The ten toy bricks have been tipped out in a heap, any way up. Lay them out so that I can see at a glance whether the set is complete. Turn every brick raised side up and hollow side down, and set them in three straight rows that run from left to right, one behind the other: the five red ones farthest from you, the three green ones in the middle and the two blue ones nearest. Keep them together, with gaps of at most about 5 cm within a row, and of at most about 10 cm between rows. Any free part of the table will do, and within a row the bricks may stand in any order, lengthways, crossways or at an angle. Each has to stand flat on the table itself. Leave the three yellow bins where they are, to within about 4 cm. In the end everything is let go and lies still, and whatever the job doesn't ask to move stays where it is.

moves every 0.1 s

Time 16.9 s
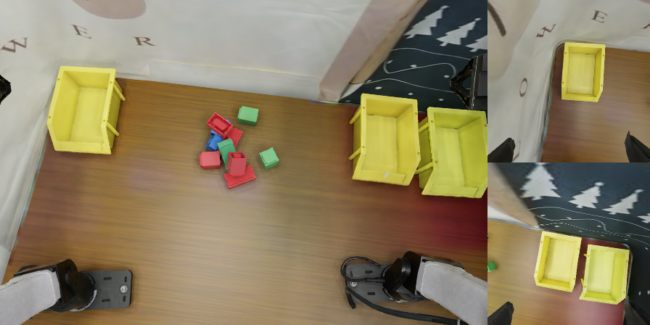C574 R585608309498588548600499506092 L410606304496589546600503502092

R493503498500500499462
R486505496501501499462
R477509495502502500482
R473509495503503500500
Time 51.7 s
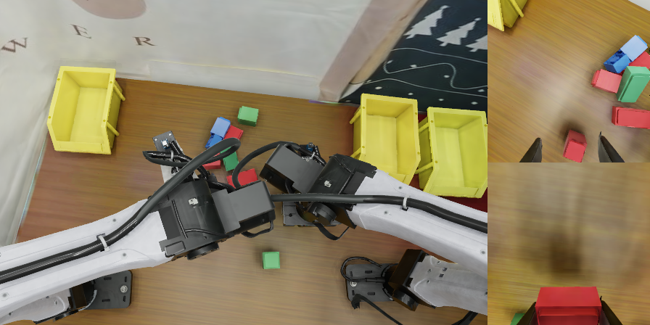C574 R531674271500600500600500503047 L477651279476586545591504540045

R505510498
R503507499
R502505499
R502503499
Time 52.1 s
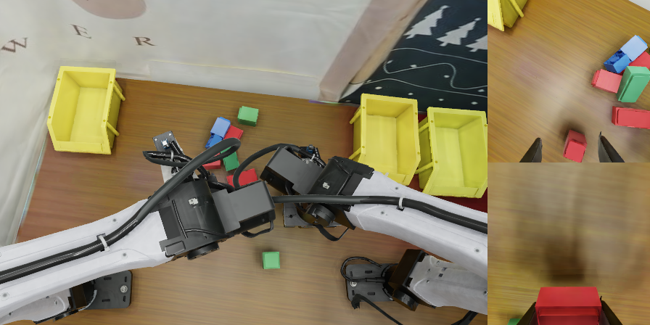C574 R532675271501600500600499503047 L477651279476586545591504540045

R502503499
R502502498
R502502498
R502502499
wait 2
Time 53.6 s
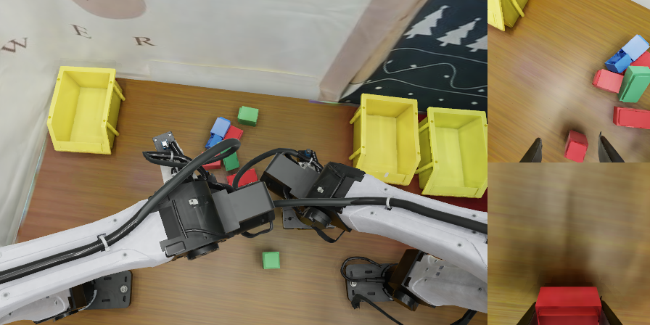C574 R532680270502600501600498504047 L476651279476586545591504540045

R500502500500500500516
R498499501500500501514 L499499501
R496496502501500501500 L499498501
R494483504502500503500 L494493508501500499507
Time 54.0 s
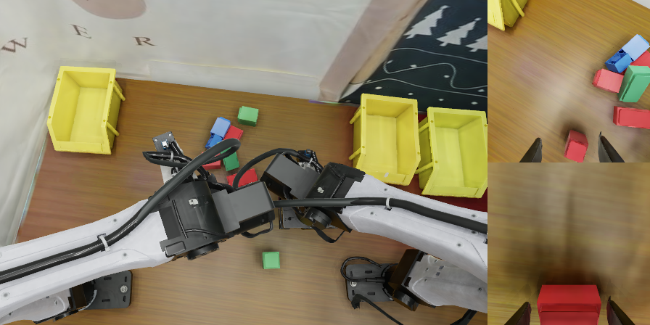C574 R532680271502600501600498504062 L476651279476586545591504540046

R491470506503500504500 L489488514502500499507
R494457509504500505500 L489485526505501499500
R496449513505501506500 L491482537507502498500
R506452515506499506500 L501487542509503500500
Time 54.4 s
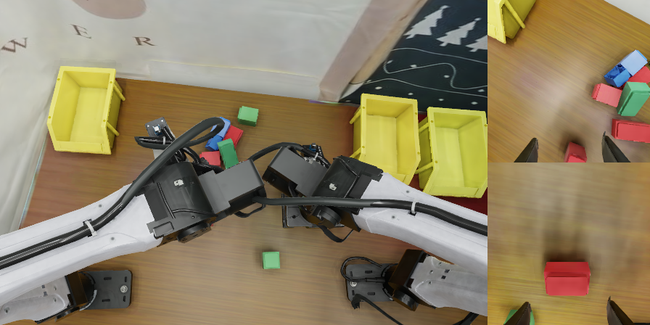C574 R533670271501600502600499504062 L474649286476585547591503541051

R515456518507497505500 L510491543510504503500
R511469514506496504500 L511492532509503503500
R512472515507493504500 L520494529510504504500
R517472515508492504500 L529492529512504502500
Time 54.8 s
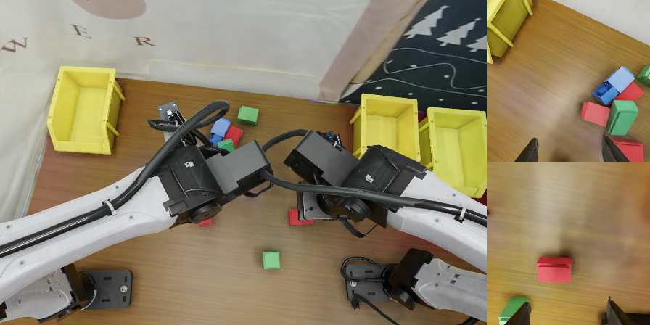C574 R539662274499600507600501506062 L478651294475581553592503538051

R524475513508490502500 L535494531514503501500
R526481509508488501500 L533496528514502501500
R524485507507487500500 L529496524513501501500
R523487506507487500500 L527496522513501501500
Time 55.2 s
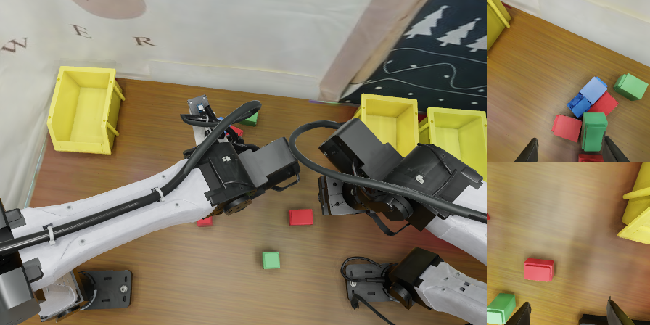C574 R546656278495599515599503514062 L487654300475575561593502536051

R518489507508487501500 L520501518511501501500
R514491507508487501500 L514505514509501502500
R509494505505490500500 L508501510507500502500
R507495504504491500500 L506501508506500501500
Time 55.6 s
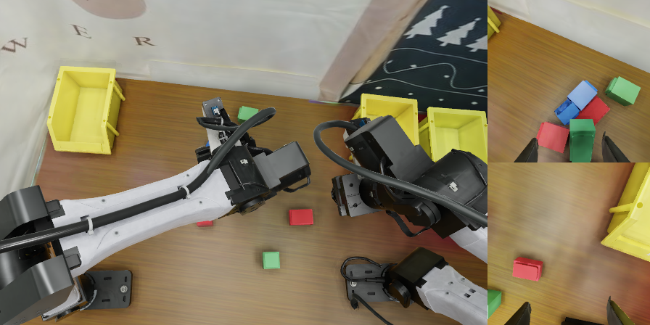C574 R551654279493598521597502524062 L491657303474572565593502536051

R508496504503492500500 L507501508505500499500
R508495504503493500500 L506504508505500499500
R506496503502494500500 L503507506503500500500
R504497502501495500500 L500507504
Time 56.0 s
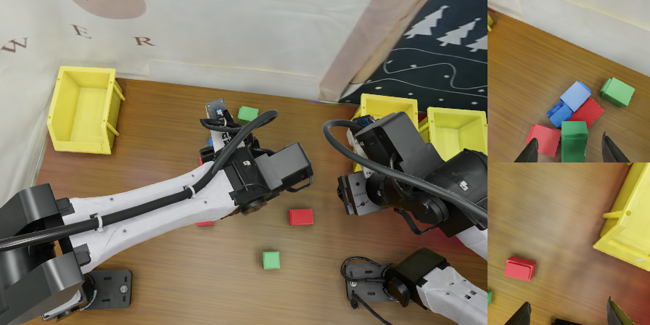C574 R553654281493597522596500529062 L492659304475571566593499535051

R502497501500497501500 L500506504
R501497500 L501507504
R500497500 L501506504
R499497499 L500503504
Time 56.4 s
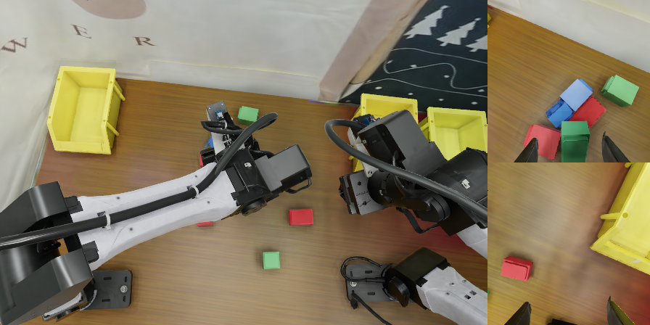C574 R554654281494597523595499530062 L492662304475571566593500535051

R499497499 L500500504
R498497499 L501499504
R499497499 L501499504
R499498500 L501501504
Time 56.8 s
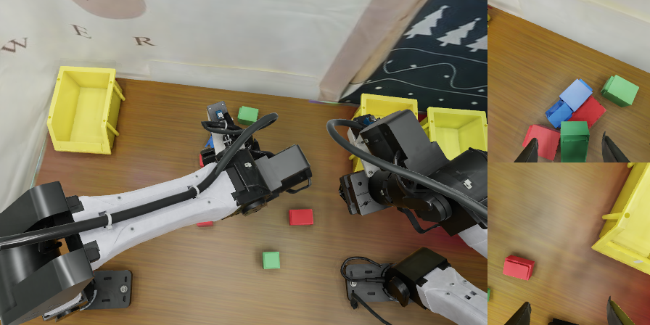C574 R554653281492597522595501531062 L493662304475570567593499536051

R499498500 L500504504
L499503503
L499502502
L499500502
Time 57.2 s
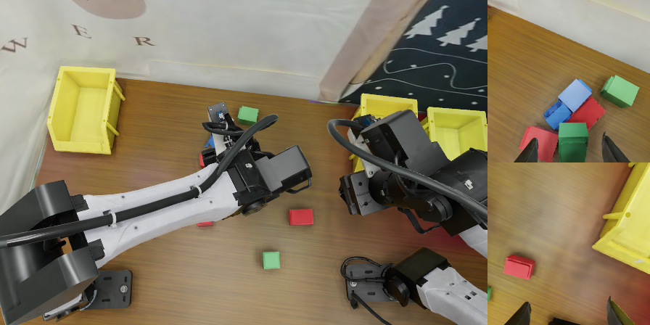C574 R554653281492597522595501531062 L493663304475570567593499536051

L499500502
L499500502
R500498501 L499500502
R500498501
R499498501
R499498501
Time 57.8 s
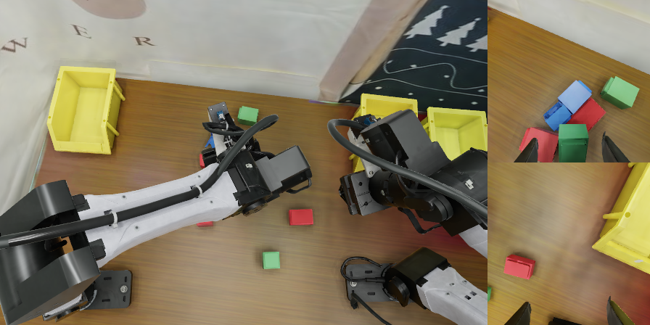C574 R554653281492597522595501531062 L493663305475569568593499535051

hold
hold
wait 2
L501505501
L501509501499500501500
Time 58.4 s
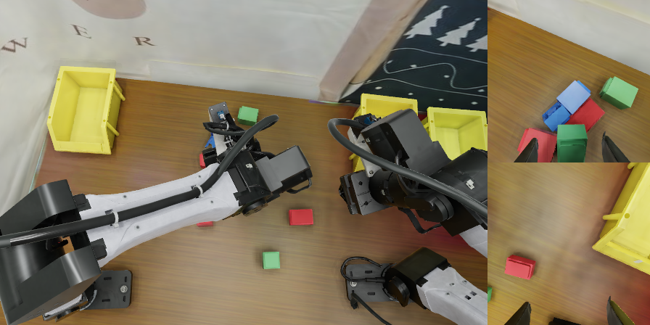C574 R554653281492597522595501531062 L493663305475569568594499535051

L501515501
L502517501
L501515500
L500513500
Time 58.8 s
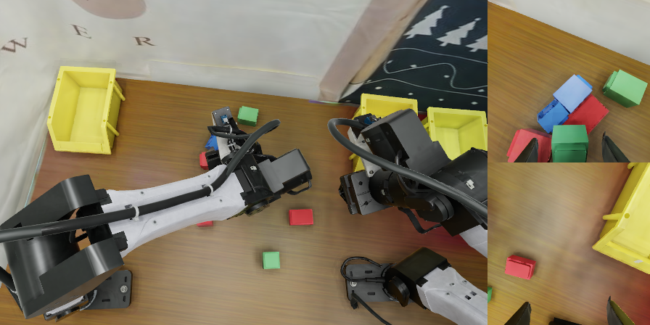C574 R554653281492597522595501531062 L494669305474569567594501535051

L500508500
L500505499
L500503499499500501493
L500502500499500500493
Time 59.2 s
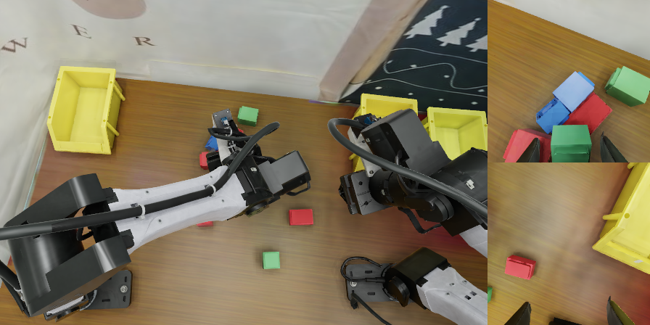C574 R554653281492597522595501531062 L493671305474569567594501535047

L501501500499500500460
L501500500500500500460
L503496501500500499470
L505492502501500498470
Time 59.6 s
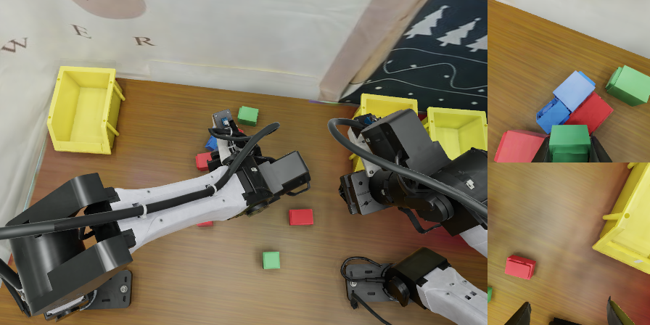C574 R554653281492597522595501531062 L493671305474569567594502535031

L507478503501500496470
L509464504502500494490
L507455503500501493490
L504449502498502492490
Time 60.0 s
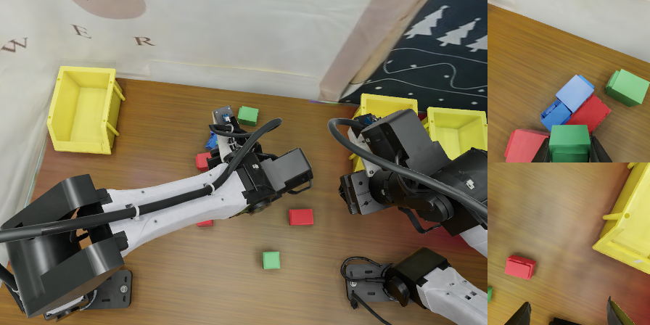C574 R554653281492597522595501531062 L493666305473570566594504534031

L493454494496509493490
L483463488494515496490
R500499501 L473474478491520501490
R500498502501500500500 L471483475490524504490
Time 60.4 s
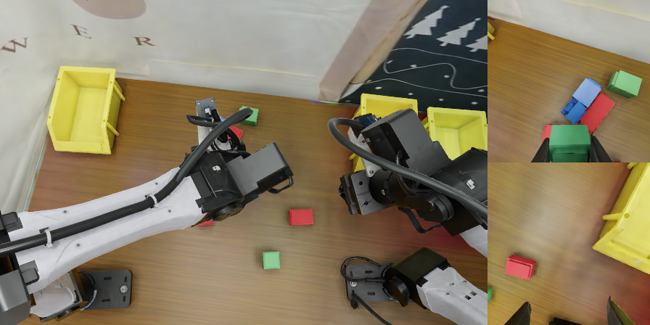C574 R554653281492597522595501531062 L486656301482574565598504522031

R505492505502497500491 L472488473489526505490
R511486507502494500491 L473489472489527506490
R523488511500486498495 L476490470489527506490
R529493513497478496500 L477493467489528506490
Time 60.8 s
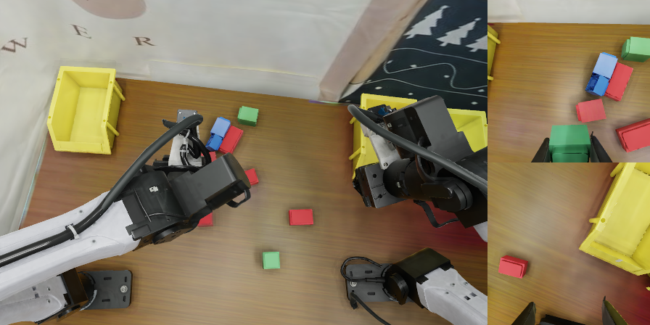C574 R560649284493597524595499532053 L475654292492579561599513496031

R506503513496471495500 L479495463488528506490
R479508513497466496500 L483496461488528506490
R461512510497466497500 L493498458488527505490
R455511507498468497500 L501500455488527504490
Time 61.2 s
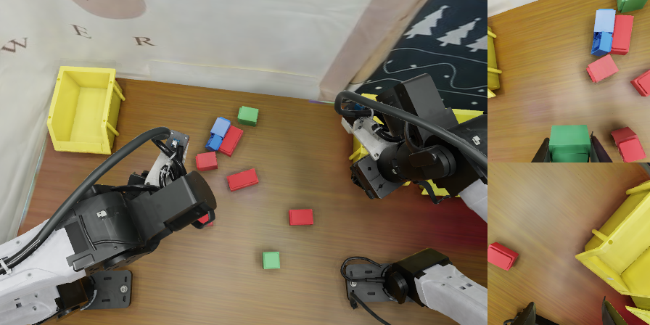C574 R558651288494598517583496556053 L468653283498584553594519472031

R469506504499479499500 L506500467491520502490
R469506504499481499500 L512501469491519501490
R464508504499479499500 L517501466490520502490
R470507503500482499500 L515500472491516501490
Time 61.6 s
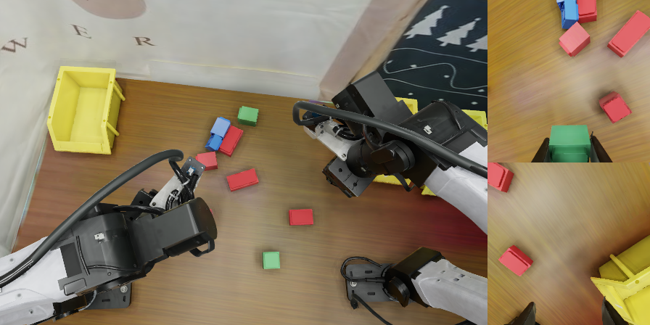C574 R545653289492599513565495575053 L471654272504590544583522449031

R470509502499481498500 L521499474491517501490
R465508503499479498500 L529498473490519501490
R472508503499483498500 L526495477492515500490
R471510502499481497500 L529495477491517500490
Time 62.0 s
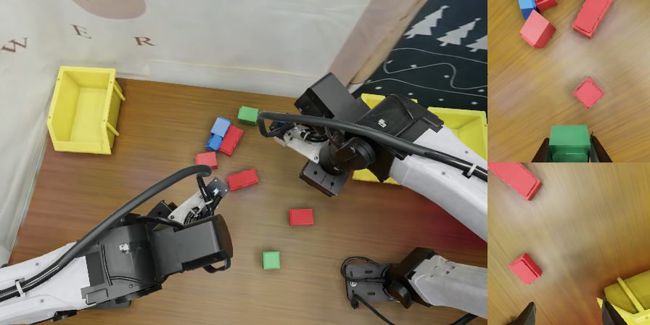C574 R536655289493599510550495586053 L476656265506593537572522434031

R466510502500478497500 L534495475490519501490
R472509502500482498500 L529495480491516500490
R472511501499481498500 L531496478490518500490
R467511502499479497500 L535496476489520501490
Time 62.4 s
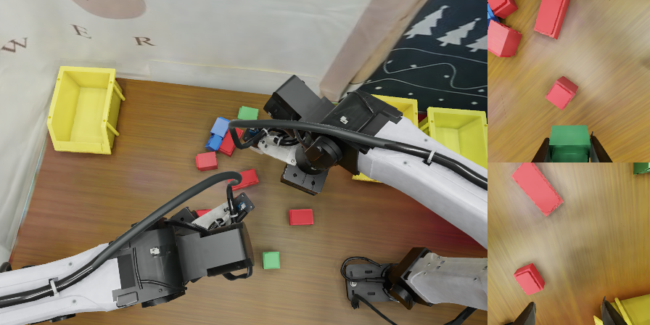C574 R527657290494599508533495594053 L484658261506596529559519422030

R458514502499474496500 L543498473488524502490
R457517501499472496500 L543501472487525503490
R461516501499471496500 L539501474487526502490
R464516501499471496500 L536501475486526502490
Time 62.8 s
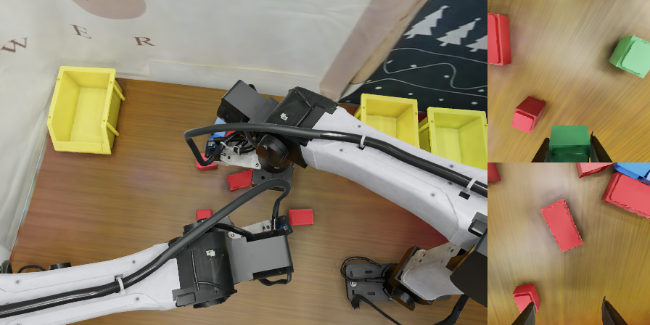C574 R513661291496600505507495600053 L496661255505598517538514409030

R469516500499471495500 L531501477486527503490
R474517499499470494500 L529502479487527503490
R481517498499473495500 L524505482488525502490
R487518498498477496500 L519508484490522502490
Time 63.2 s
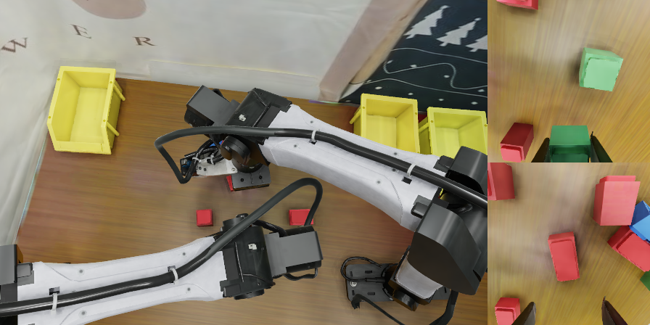C574 R504665292498600505480495598053 L503666253500600507514507401030

R495518497498484498500 L512509488492516501490
R499517497497490499500 L509508491495510500490
R501515496497494499500 L507504493496506498490
R502519495497496498500 L508504493496503497490
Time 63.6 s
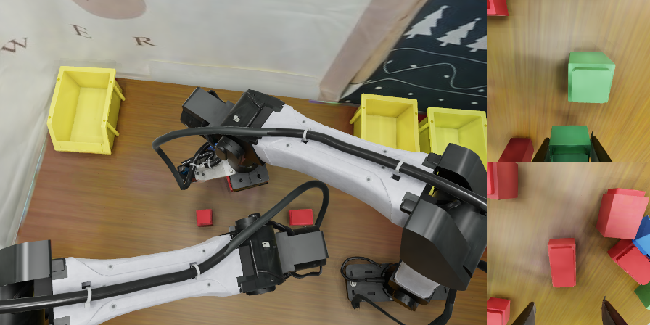C574 R503666293497600505472494596053 L504669252498600505504505400030

R503522495497497498500 L506505493496502498490
R505523494496497497500 L503506492496501499490
R506524493496498496500 L502507492496501499490
R505524493496498497500 L502507492496500499490
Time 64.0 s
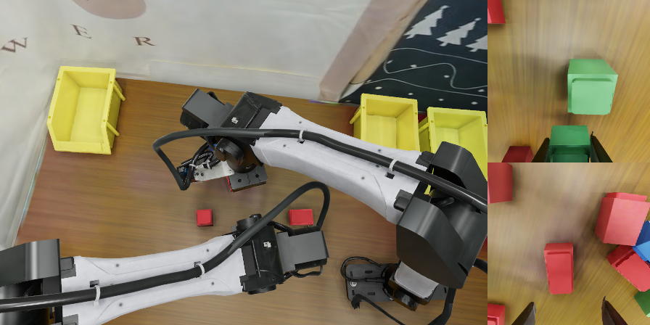C574 R502668293497600505471494596053 L505672252498600505503505400030

R505522493496498497500 L502505492496500499490
R506520493496498496500 L501503492496500499490
R506517493496498497500 L502500492496500499490
R506516493496498497500 L502499492496500499490
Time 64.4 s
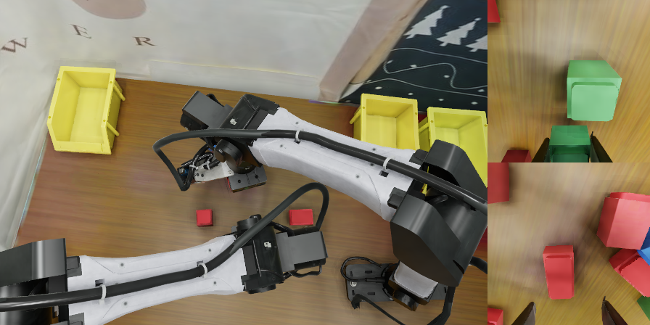C574 R502670293497600505471495596053 L505673252498600505503505400031

R505515493496498497500 L503499492496500499490
R505517493496498497500 L503501492496500499490
R504517494497498498500 L503503493497500499490
R503512495 L502503495
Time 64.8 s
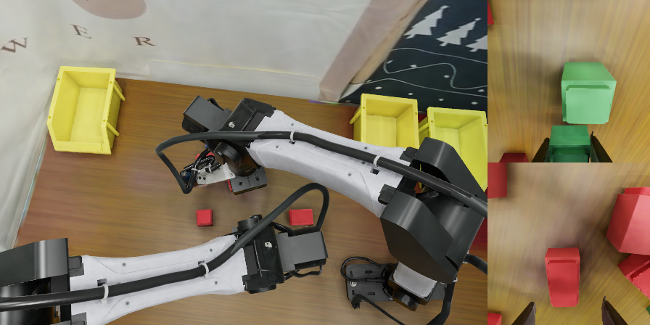C574 R503673292499600503470497595053 L505673251498600503503503400031

R502507496 L501502496
R501504496 L500501496
R501504496 L501501496
R501503497 L501501496
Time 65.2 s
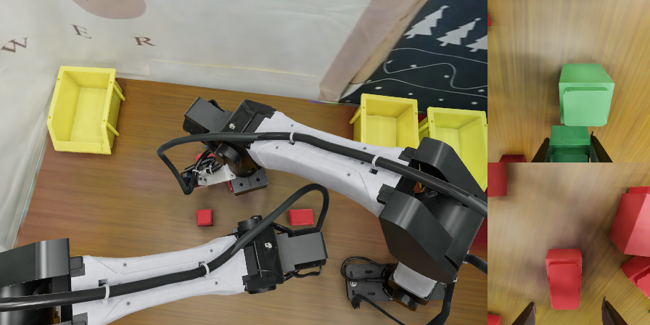C574 R503674292499600503470497595053 L506674251499600503503503400031

R501503497 L500501497
R500502498 L500500498
R500501498
hold
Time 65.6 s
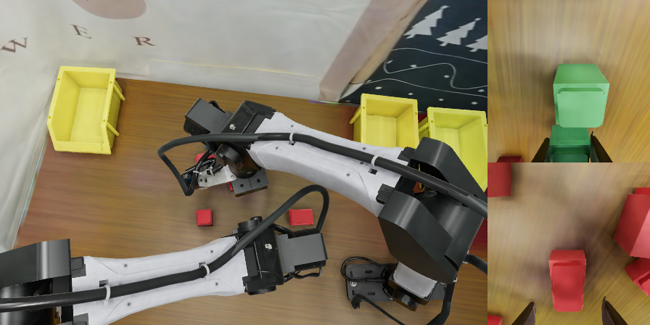C574 R504674291499600502469498595053 L506674250499600502503502400031

hold
hold
R499507499 L500505499499500500490
R498513498499500499500 L500510497
R499516498 L499513497
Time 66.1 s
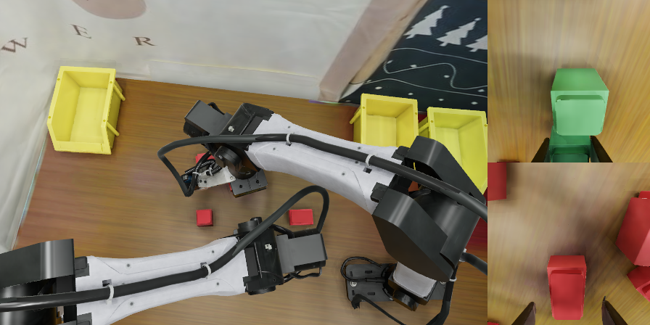C574 R503677291499600502469498595053 L506676250500600501503501400031

R500516498 L497514498
R500510499 L498509499
R500506499 L498506500
R499502500500500500492 L499503500499500500514
